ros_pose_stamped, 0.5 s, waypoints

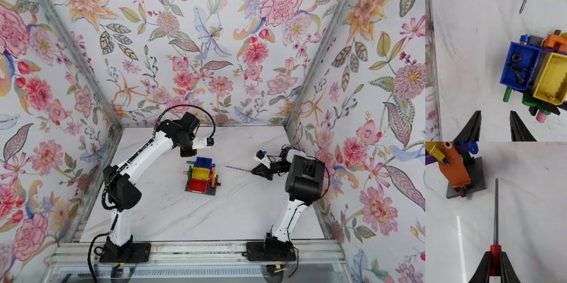R 354 -284 76, 16 80 -58, 92 -33 -20, 13. L 391 28 214, 33 -20 -92, -95 -8 -32, 35. Camera -120 -61 901, 64 0 -77, -1 -100 0
right_pose: {position: {x: 0.3536, y: -0.2838, z: 0.0758}, orientation: {x: -0.751, y: -0.476, z: -0.317, w: 0.332}}
right_gripper: {position: 0.0126}
left_pose: {position: {x: 0.3907, y: 0.0282, z: 0.2143}, orientation: {x: -0.710, y: 0.676, z: -0.191, w: 0.041}}
left_gripper: {position: 0.0346}

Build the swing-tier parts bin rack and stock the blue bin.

right_pose: {position: {x: 0.3076, y: -0.2531, z: 0.1241}, orientation: {x: -0.699, y: -0.503, z: -0.302, w: 0.408}}
right_gripper: {position: 0.0000}
left_pose: {position: {x: 0.3873, y: 0.0460, z: 0.2260}, orientation: {x: -0.630, y: 0.739, z: -0.218, w: -0.095}}
left_gripper: {position: 0.0355}
